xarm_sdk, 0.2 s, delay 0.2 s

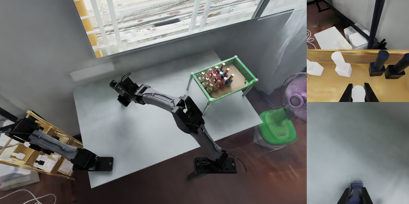R 357 190 75, 34 55 -76, 86 -51 1, 17. L 159 743 -106, 26 82 -50, 95 -31 -1, 17. Camera -146 -3 962, 47 1 -88, 1 -100 -1
right.set_servo_cartesian([357.3, 189.6, 75.1, 179.0, -40.1, 59.8])
right.set_gripper_position(158)
left.set_servo_cartesian([158.8, 742.7, -106.3, -178.8, -59.8, 71.1])
left.set_gripper_position(160)

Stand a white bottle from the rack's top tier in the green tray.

right.set_servo_cartesian([358.1, 177.2, 115.7, 179.2, -40.2, 58.5])
right.set_gripper_position(27)
left.set_servo_cartesian([153.1, 732.6, -61.1, -180.9, -67.3, 71.5])
left.set_gripper_position(19)
